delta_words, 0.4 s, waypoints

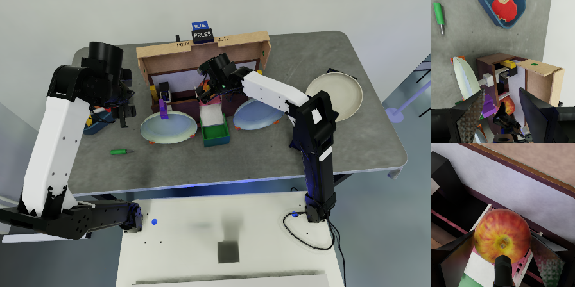R -35 693 601, -43 75 50, 76 1 65, 69. L -243 516 427, -5 82 57, -8 -58 81, 48. Camera 819, -1 88 47, 100 1 0

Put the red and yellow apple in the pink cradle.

R right 3 down 4 near 2 tipnear 1 tipright 1 open 15 L right 0 open 1
